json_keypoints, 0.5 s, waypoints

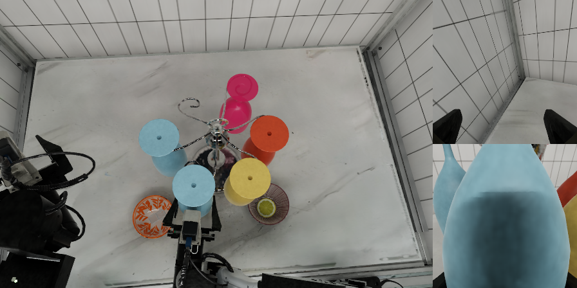R 250 54 146, 99 -16 0, -16 -99 -1, 81. L 329 365 325, 80 59 -13, 54 -80 -27, 92. Camera 162 26 802, 32 -5 -95, -8 -100 2
{"right": {"points": [131.6, 73.0, 147.0, 258.1, 103.3, 146.9, 241.9, 4.1, 146.0]}, "left": {"points": [232.5, 294.3, 340.6, 358.7, 320.1, 310.2, 298.4, 409.1, 340.6]}}

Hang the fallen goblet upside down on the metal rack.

{"right": {"points": [134.5, 73.8, 147.0, 260.5, 101.3, 146.2, 245.6, 8.3, 147.3]}, "left": {"points": [232.2, 294.3, 340.5, 358.6, 319.8, 310.0, 298.1, 409.2, 340.6]}}
